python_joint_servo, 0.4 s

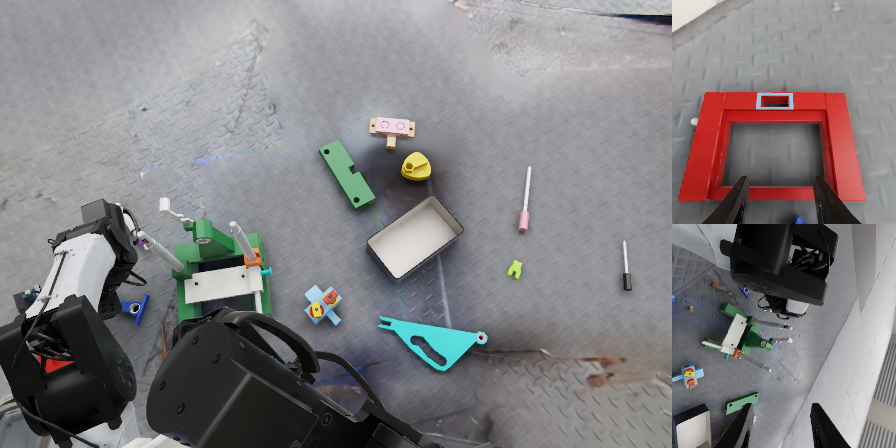R joints 40 69 89 -62 1 -80, 243 39 453, 57 47 -68, 62 30 73, 42. L joints 6 153 112 -57 -47 -100, 440 341 49, -17 72 -67, 98 22 0, 49. Camera 165 -64 875, 34 -10 -93, -29 -96 0
right.servo_j([0.703, 1.212, 1.555, -1.085, 0.016, -1.398])
right.gripper.move(0.042)
left.servo_j([0.106, 2.666, 1.959, -0.988, -0.824, -1.741])
left.gripper.move(0.049)

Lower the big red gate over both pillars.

left.servo_j([0.110, 2.850, 2.348, -1.165, -0.815, -1.721])
